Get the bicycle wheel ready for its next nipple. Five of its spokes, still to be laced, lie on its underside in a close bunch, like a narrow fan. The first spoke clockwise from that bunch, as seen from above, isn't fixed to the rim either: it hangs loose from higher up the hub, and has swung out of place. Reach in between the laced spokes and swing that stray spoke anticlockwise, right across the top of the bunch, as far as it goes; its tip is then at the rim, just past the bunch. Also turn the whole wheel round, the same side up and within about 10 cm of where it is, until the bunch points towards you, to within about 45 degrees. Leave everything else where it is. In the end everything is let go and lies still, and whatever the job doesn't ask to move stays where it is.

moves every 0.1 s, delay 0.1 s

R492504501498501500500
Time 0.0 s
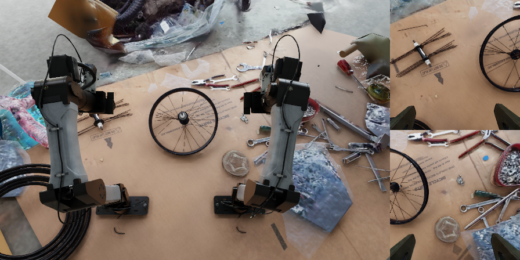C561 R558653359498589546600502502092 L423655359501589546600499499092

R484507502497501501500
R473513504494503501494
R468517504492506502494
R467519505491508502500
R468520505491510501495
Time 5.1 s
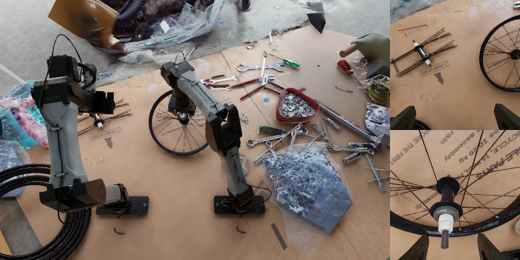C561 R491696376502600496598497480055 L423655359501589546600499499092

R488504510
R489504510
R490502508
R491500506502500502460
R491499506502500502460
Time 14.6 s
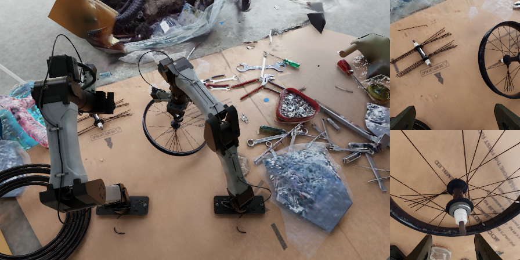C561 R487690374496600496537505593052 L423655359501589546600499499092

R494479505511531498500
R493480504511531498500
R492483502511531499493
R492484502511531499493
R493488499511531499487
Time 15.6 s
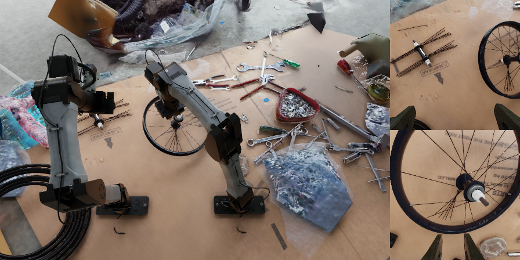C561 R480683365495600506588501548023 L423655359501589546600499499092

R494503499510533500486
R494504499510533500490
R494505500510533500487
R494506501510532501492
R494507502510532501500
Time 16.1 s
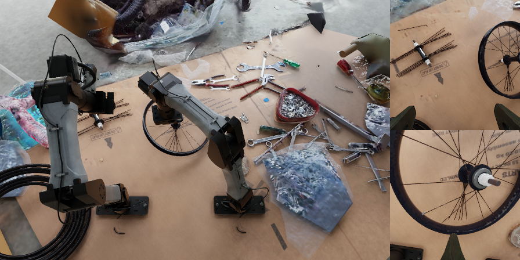C561 R477686360495599511599503514000 L423655359501589546600499499092

R494507502510532502500
R494508502511532502500
R495509502511532502500
R496510503511532502500
R497510505511532502500
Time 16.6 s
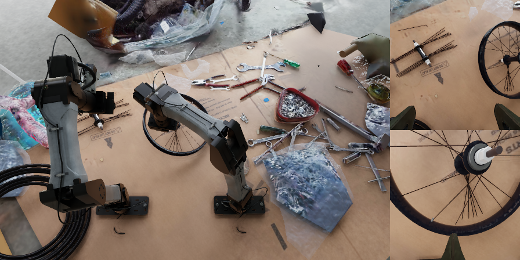C561 R474690355495599516598508480000 L423655359501589546600499499092

R499506508510525501500
R499505510510522501500
R499504511511520501500
R499505510510519501500
R499504510510516500500
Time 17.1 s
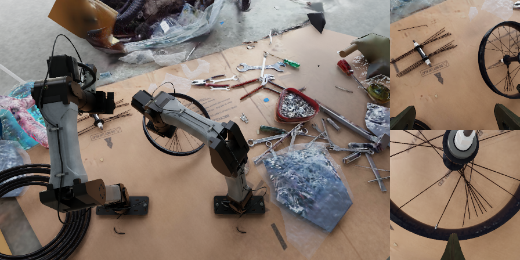C561 R473694354496598519589512456000 L423655359501589546600499499092

R500504511510516500500
R500504511510516500500
R500505511510516500500
R500502511510512500500
R500499511510508499500
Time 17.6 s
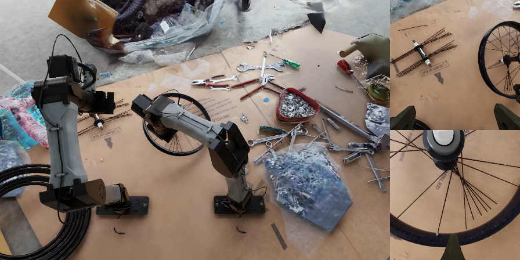C561 R473697354496598521580515442000 L423655359501589546600499499092

R500497512509505498500
R499496512509504497500
R499497512509503497500
R499497513509503497500
R499497513509502497500
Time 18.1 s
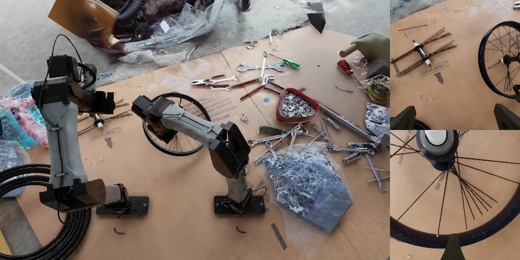C561 R473697354496598522578516440000 L423655359501589546600499499092

R499497513509502497500
R499497513509502497500
R499497513509502497500
R499497513509502497500
R500498511508502497500
R501498509506502497500
R501499507504501498500
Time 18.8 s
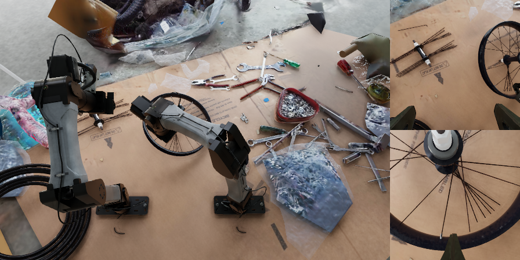C561 R473697355498596527578518440000 L423655359501589546600499499092

R500500506503501498500
R500500505503501499500
R500500505503501499500
R500500505
R500500504
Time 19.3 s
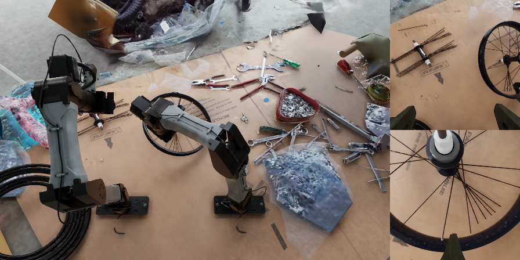C561 R473696356498596528578519440000 L423655359501589546600499499092

R500500504
R500500504
R500500504
R500500504
R500500504
R500501503
R499501502
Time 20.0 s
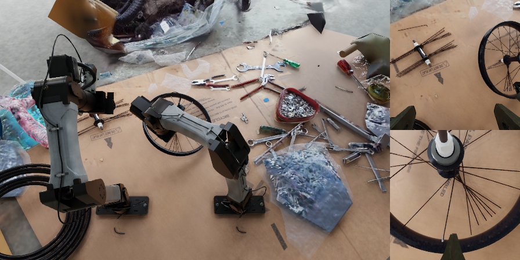C561 R473696356499596530578520440000 L423655359501589546600499499092

hold
hold
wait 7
R499506499
R499511497501500499500
R501517495502500498500
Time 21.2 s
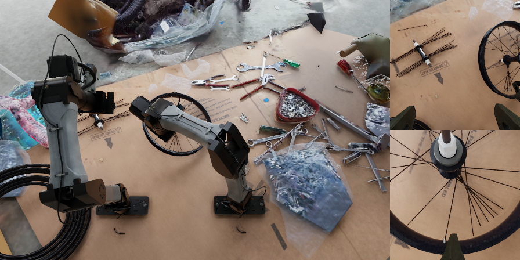C561 R471696357497595531577522441000 L423655359501589546600499499092

R505524492502501496500
R508526493501501496500
R509525495502501496500
R511525495501500495500
R511524494501498495500
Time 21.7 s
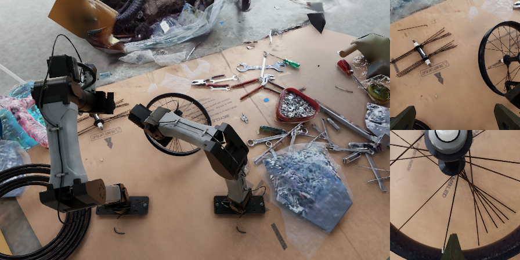C561 R471704356498594535578524442000 L423655359501589546600499499092

R514522491500496495500
R518520488499495494500
R528516485499491493500
R534509486500489494500
R529501489500490496500
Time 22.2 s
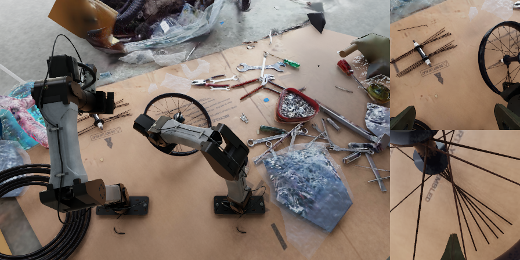C561 R477714352501594535582519446000 L423655359501589546600499499092

R526498494500490497500
R526500497500491497500
R529503498500492496500
R527502498500493497500
R520500498499494498500
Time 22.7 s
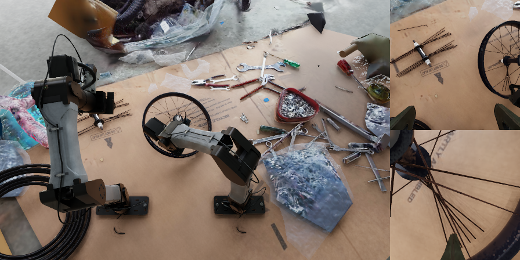C561 R484715351501593536588517455000 L423655359501589546600499499092

R518499499499495498500
R517500500499495499500
R518501500499496499500
R518501499499496499500
R517500499499496499500
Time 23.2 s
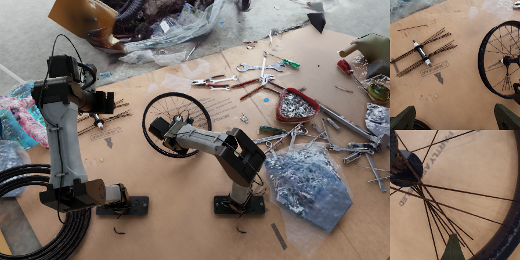C561 R487716352501593536590515458000 L423655359501589546600499499092

R516500498499496499500
R513500498499497500500
R511499497
R510499497
R509499497
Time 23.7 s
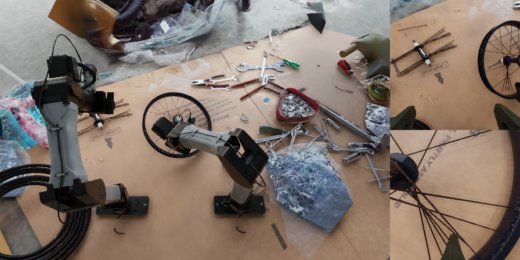C561 R489716352501593536591514461000 L423655359501589546600499499092

R509499497
R509499497
R508499497
R509499497
R508499497
R509499497
R508499497
R508499497
R509499497
R511500497
R513500497
R513500497
R511500497
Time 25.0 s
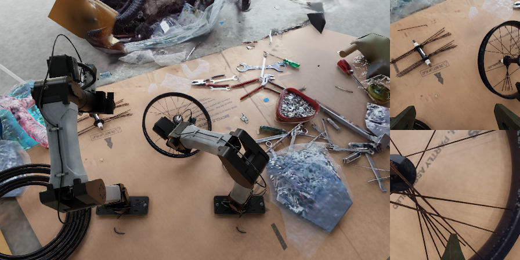C561 R490716352501593536591514461000 L423655359501589546600499499092

R510500497
R510500497
R510500497
R510500497
R510500497
R509501497
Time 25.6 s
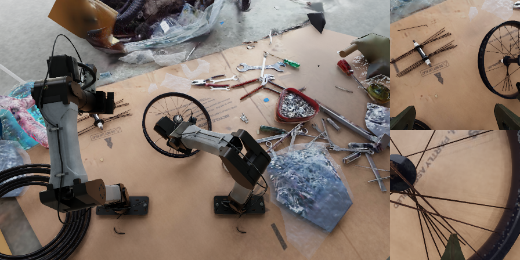C561 R491716352500593536591515461000 L423655359501589546600499499092

R507501498
R504501499
R502501499
R502501499
R502501499
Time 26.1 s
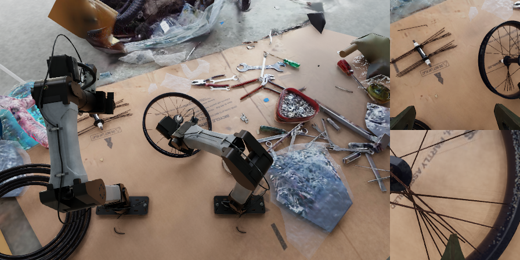C561 R492716352500594535591515462000 L423655359501589546600499499092

R502501499
R502501499
R502500499
R502500499
hold
R500493499
R499486500
R497467500
R492449503
R489435505505500505540
R490431505505500506540
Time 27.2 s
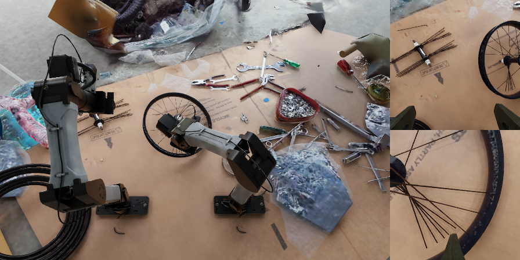C561 R495705349504595531592509461017 L423655359501589546600499499092

R495434501505500505540
R497437500505500504540
R498450500504500504540
R496461501504500504523
R496476502504500503508
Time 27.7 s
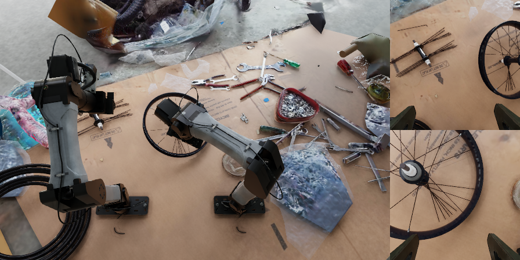C561 R497685348503595532592510461090 L423655359501589546600499499092

R494485503503500503500
R494489503503500503500
R494489503503500503500
R494489503503500503500
R494489503503500503500
R494490503503500503500
R494490503503500502500
R495491503502500502500
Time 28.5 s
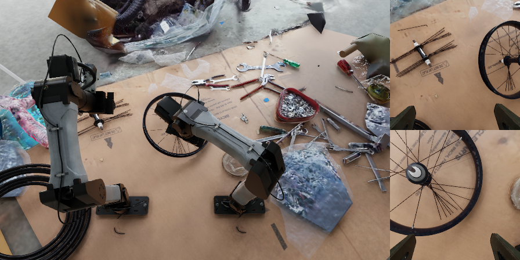C561 R497683348502594533591512461091 L423655359501589546600499499092

R495492503
R496494502
R496495501
R496495501
R496495501
R496495501
R496495501
R496495501
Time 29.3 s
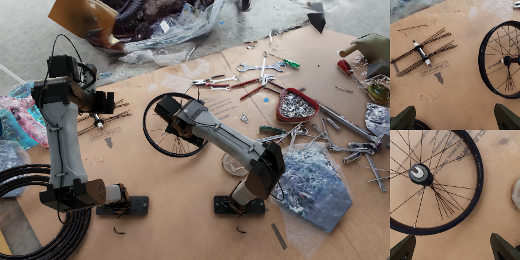C561 R497682348501594534591513461091 L423655358501589546600499499092

R497496501
R498498501
hold
hold
hold
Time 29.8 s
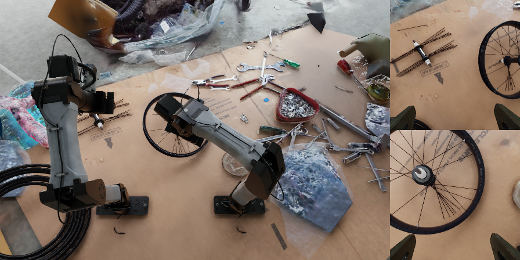C561 R496681348500594535591514462091 L423655358501589546600499499092

hold
hold
hold
hold
hold
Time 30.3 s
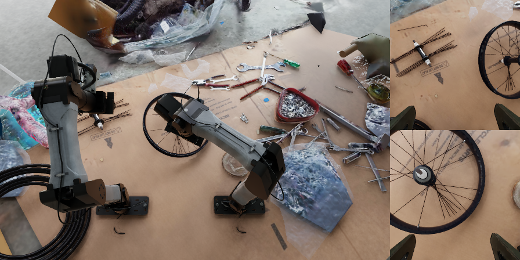C561 R496681348500594535591514462091 L423655358501589546600499499092

hold
hold
hold
hold
hold
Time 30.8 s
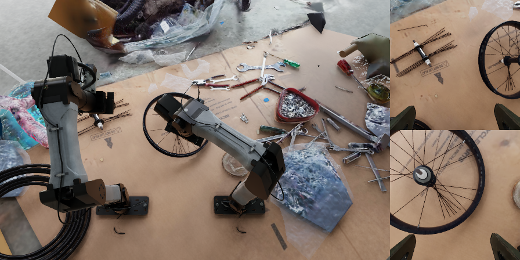C561 R496681349500594535591514461091 L423655358501589546600499499092

done
